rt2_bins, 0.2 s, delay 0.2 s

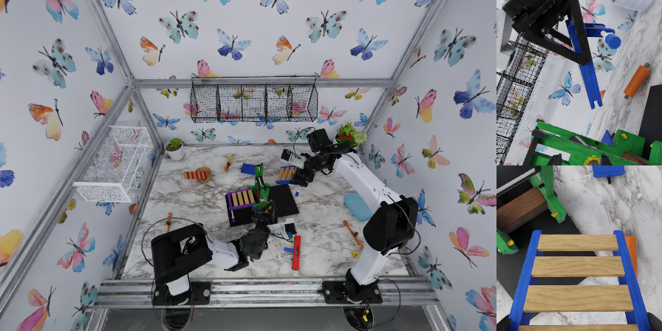R 394 -129 196, 31 38 -87, 91 -40 14, 83. L 255 -26 175, 90 -43 -1, -19 -38 -90, 26. Camera -117 68 881, 63 0 -78, -1 -100 0

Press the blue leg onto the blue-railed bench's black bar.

0 128 129 123 124 129 139 143 125 134 121 126 134 128 184
